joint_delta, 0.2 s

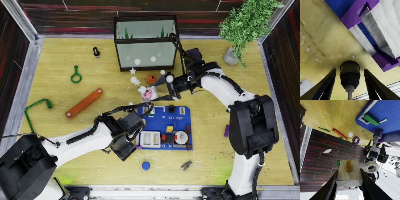R joints 17 118 86 -40 -67 89, 358 -28 148, -16 91 -38, -90 -29 -32, 48. L joints -50 97 53 -46 0 -6, 180 98 19, 0 0 -100, -69 -73 0, 63. Camera 4 -5 857, 42 -1 -91, 0 -100 1

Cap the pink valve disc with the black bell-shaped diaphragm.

R500500500500500500488 L502504504495501506471
